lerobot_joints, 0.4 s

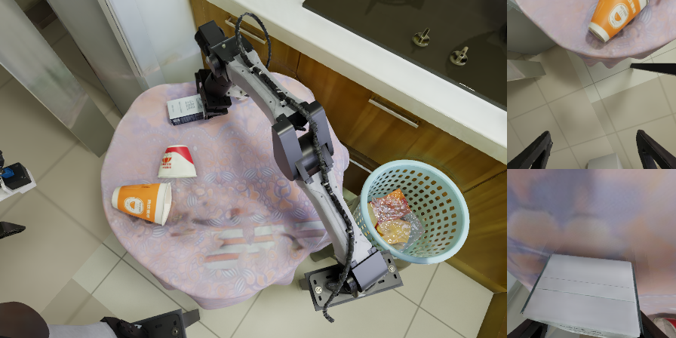R joints 18 152 142 -64 -22 109, 523 -16 35, 13 43 -89, -99 -1 -15, 73. L joints 31 99 102 -92 15 105, 286 370 219, 16 -21 -97, -96 -27 -9, 82. Camera 41 -23 806, 33 -9 -94, -26 -97 0
{"right_j1.pos": 18.1, "right_j2.pos": 152.5, "right_j3.pos": 141.9, "right_j4.pos": -63.6, "right_j5.pos": -21.6, "right_j6.pos": 108.7, "right_grip.pos": 79, "left_j1.pos": 30.7, "left_j2.pos": 98.9, "left_j3.pos": 102.3, "left_j4.pos": -92.1, "left_j5.pos": 15.1, "left_j6.pos": 105.3, "left_grip.pos": 88}

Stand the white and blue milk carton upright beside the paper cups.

{"right_j1.pos": 18.6, "right_j2.pos": 153.5, "right_j3.pos": 141.6, "right_j4.pos": -61.8, "right_j5.pos": -20.7, "right_j6.pos": 109.5, "right_grip.pos": 74, "left_j1.pos": 30.7, "left_j2.pos": 98.9, "left_j3.pos": 102.3, "left_j4.pos": -92.1, "left_j5.pos": 15.1, "left_j6.pos": 105.3, "left_grip.pos": 87}
